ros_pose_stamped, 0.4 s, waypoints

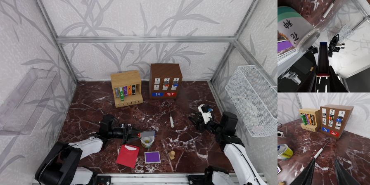R 297 -255 177, 76 54 -38, 58 -82 0, 49. L 206 53 148, 0 -99 -17, 67 -12 73, 28. Camera -119 59 889, 64 0 -77, -1 -100 0
right_pose: {position: {x: 0.2972, y: -0.2551, z: 0.1771}, orientation: {x: -0.791, y: -0.250, z: -0.532, w: 0.171}}
right_gripper: {position: 0.0492}
left_pose: {position: {x: 0.2059, y: 0.0534, z: 0.1484}, orientation: {x: 0.713, y: 0.276, z: -0.230, w: 0.602}}
left_gripper: {position: 0.0276}

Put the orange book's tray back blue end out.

right_pose: {position: {x: 0.2972, y: -0.2549, z: 0.1772}, orientation: {x: -0.791, y: -0.250, z: -0.532, w: 0.171}}
right_gripper: {position: 0.0505}
left_pose: {position: {x: 0.2080, y: 0.0518, z: 0.1500}, orientation: {x: 0.713, y: 0.278, z: -0.230, w: 0.601}}
left_gripper: {position: 0.0000}
